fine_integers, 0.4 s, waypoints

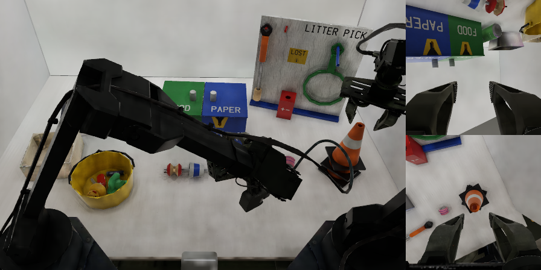R 293 -382 201, 20 -11 -97, -48 -88 0, 47. L 238 -33 190, 79 52 -33, -52 85 9, 43. Camera -257 -6 697, 72 1 -70, 1 -100 0
29294,-38186,20108,29715,-7628,3477,4702,23821,-3309,18974,-4692,18789,4567,4267

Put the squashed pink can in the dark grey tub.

29568,-38063,21801,29723,-7441,3850,4758,25346,-6043,17546,-7468,21411,3600,6030
